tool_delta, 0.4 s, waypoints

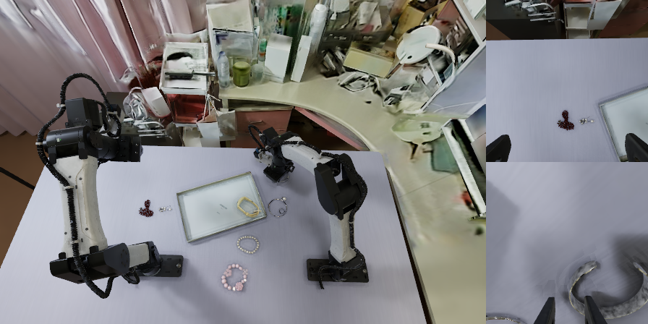R 142 942 438, 2 100 -4, 69 1 73, 25. L -338 654 392, -1 88 47, 100 2 -2, 94. Camera 967, 1 88 48, 100 -1 0

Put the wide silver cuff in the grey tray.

R505500508499504500501 L500500500
